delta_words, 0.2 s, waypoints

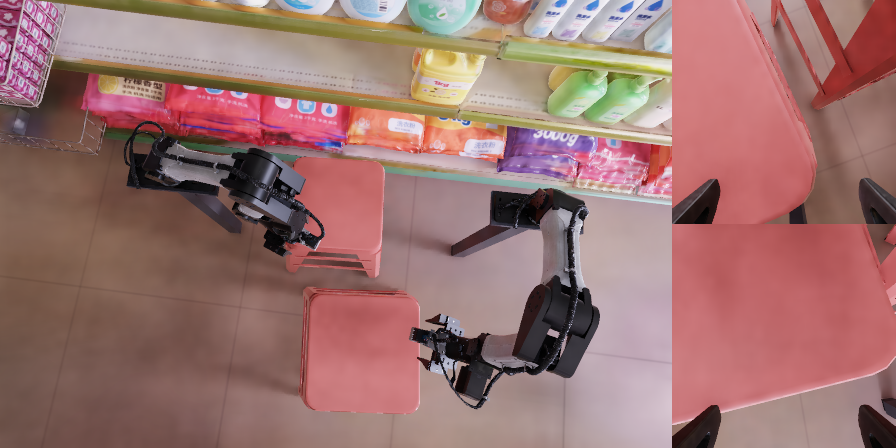R 245 1178 -73, -54 83 12, 28 4 96, 93. L -97 1198 204, 38 91 -19, -48 2 -88, 93. Camera 1147, 1 98 20, 100 -1 0

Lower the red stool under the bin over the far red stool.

R left 10 up 15 near 50 tipnear 3 cw 3 tipleft 7 open 1 L right 20 up 10 near 30 tipaway 2 ccw 7 tipright 2 open 1
